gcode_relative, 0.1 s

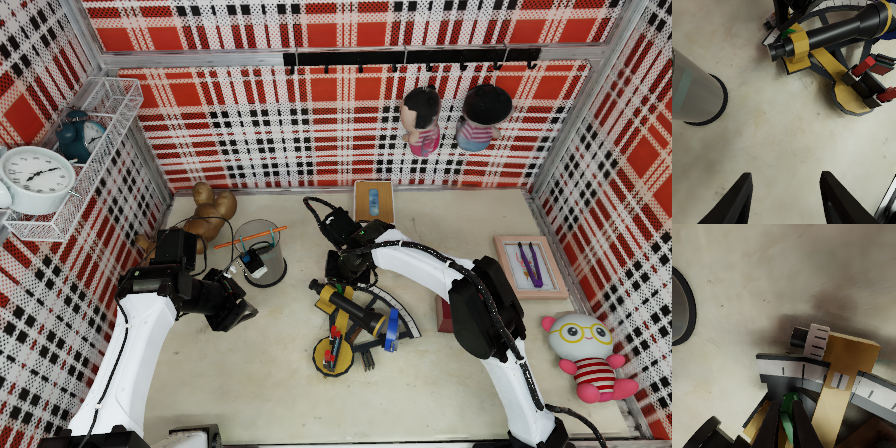R 385 47 78, 23 25 -94, -6 -96 -27, 11. L 257 235 198, 32 -47 -82, -82 -57 1, 46. Camera -124 52 898, 64 0 -77, -1 -100 -1

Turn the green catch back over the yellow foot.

T1 G91 G1 X-1.1 Y-0.8 Z-0.9 A0.4 B1.0 C-3.1 S11.3
T2 G91 G1 X0.0 Y0.0 Z0.0 A0.0 B0.0 C0.0 S46.3
